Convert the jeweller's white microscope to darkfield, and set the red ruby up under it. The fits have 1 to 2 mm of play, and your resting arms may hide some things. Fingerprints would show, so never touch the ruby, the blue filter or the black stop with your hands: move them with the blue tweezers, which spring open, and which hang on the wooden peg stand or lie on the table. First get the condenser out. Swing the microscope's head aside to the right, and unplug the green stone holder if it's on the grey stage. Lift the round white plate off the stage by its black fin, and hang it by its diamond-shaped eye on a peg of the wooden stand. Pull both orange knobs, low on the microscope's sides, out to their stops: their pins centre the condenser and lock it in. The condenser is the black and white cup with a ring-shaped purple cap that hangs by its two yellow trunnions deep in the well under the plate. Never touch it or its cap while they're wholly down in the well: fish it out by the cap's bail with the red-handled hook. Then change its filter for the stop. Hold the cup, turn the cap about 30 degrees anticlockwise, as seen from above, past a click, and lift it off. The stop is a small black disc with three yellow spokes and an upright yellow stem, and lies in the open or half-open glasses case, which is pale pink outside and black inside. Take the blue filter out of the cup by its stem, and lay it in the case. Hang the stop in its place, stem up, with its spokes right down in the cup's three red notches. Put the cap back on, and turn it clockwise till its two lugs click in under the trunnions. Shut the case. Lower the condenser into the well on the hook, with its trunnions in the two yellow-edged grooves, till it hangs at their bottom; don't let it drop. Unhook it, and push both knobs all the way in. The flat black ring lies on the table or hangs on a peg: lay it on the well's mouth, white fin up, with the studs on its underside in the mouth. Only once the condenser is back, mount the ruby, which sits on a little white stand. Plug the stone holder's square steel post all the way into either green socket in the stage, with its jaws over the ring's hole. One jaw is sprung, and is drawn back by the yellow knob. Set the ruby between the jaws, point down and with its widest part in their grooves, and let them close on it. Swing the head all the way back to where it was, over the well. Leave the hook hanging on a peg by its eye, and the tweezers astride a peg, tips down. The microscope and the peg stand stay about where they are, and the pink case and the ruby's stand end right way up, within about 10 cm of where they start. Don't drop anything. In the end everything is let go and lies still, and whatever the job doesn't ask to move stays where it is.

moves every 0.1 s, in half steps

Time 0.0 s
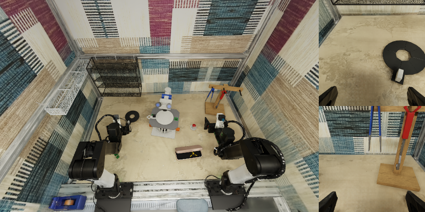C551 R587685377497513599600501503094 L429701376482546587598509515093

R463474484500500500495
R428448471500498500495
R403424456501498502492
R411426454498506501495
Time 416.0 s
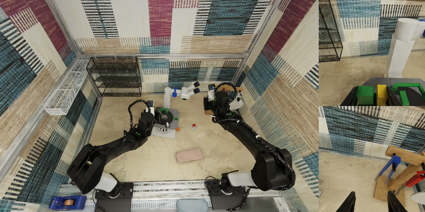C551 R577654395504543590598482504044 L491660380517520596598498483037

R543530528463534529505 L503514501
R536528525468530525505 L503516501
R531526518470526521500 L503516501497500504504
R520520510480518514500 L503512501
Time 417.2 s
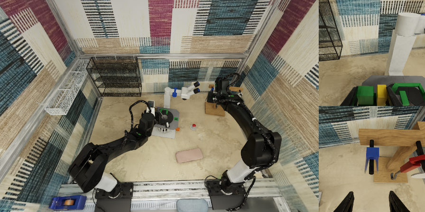C551 R587660402514568572598499482048 L491663380517522596598500482037

R499504507
R498500510 L500498500500500500490
R498498510
R498498510 L500498500500500500504
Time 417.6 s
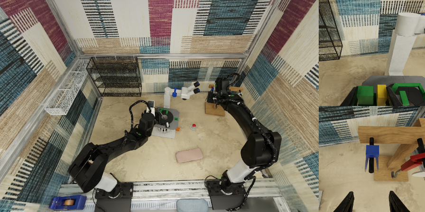C551 R586661401513569572598500482048 L491663380517522596598500483037

R500498509
R501500506 L500500500500500500490
hold
hold
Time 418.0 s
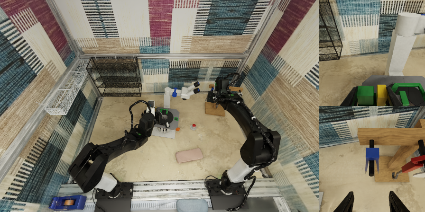C551 R586661402513569572598501482048 L491663380517522596598500483037

L500498500500500500504
hold
L500498500500500500490
hold
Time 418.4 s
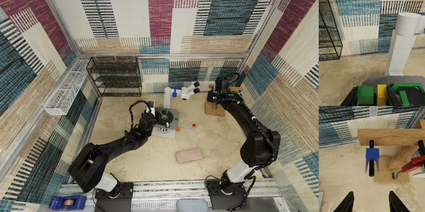C551 R586661402513569572598501482048 L491663380517522596598500483037

R503516514496500500500 L500502500500500500504
R506534530490500503500 L500506500
R509550540486500503500 L500510500500500500490
R507558537483500502500 L500512500
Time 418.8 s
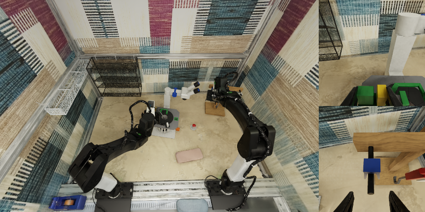C551 R588666408513572569598501481048 L491663380517522596598500483037

R503542521487500502500 L500512500500500500504
R502530517489498501500 L500514500
R502520517494500501500 L500518500500500500490
R504518518494500501500 L501518502
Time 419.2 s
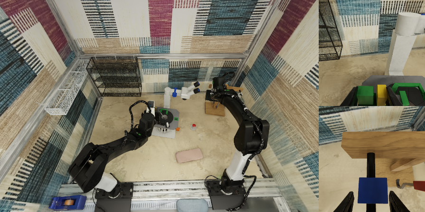C551 R588670412512575565598501481048 L491663380517522596598500483037

R503522514494500501500 L501518502500500500504
R503520512494498501500 L501518502
R503516512 L500516500500500500490
R502510508 L500516500
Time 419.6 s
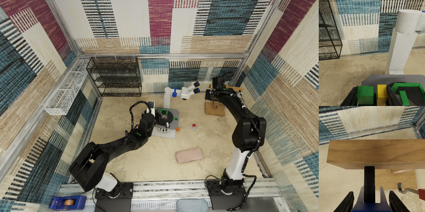C551 R589673415512576564598501480048 L492664380517522596598500483037

R502510508 L500516500500500500504
R500510509 L498518501
R502512513 L498520501500498500490
R502512508 L498518501
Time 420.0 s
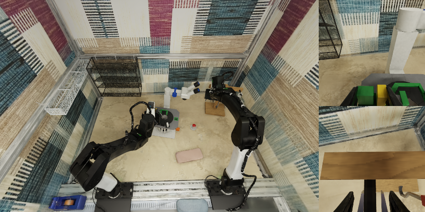C551 R589673416511576564598502480048 L491665380517522596599500483037

R502510504 L498514501502500499504
R502508499 L500510500
R502508499496498497491 L500510500502500499490
R502508499496498497491 L501510502
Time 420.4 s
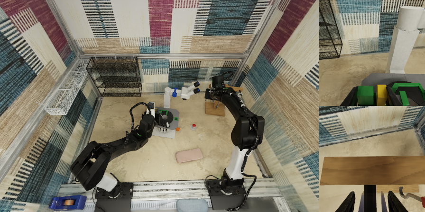C551 R589673417511576564598502481043 L491666380517521596599500483037

R502510499496498497485 L500506500500500500504
R501510497496500497489
R501510497496500497494 L500498500500500500490
R503510496
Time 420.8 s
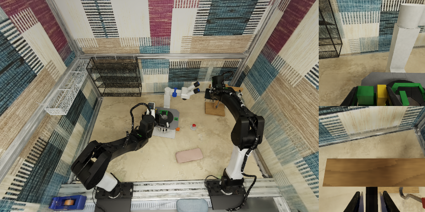C551 R589673417511576564598502481031 L491667380517521596599500483037

R503510496 L500498500500500500504
R501510497
R501510497 L500498500500500500490
R503510496
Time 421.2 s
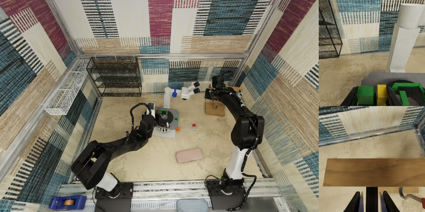C551 R589673417511576564598501481031 L491667380517521596599500483037

R501510497 L500500500500500500504
R501508497
R501508497 L500498500500500500490
R501508497
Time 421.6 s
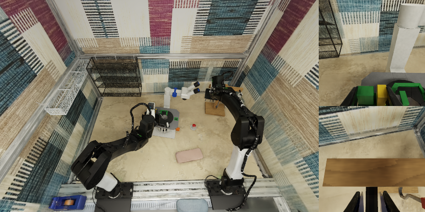C551 R589673417512576564598501481031 L491667380517521596599500483037

R501508497 L500500500500500500504
R501508497
R501508497 L500498500500500500490
R501508497
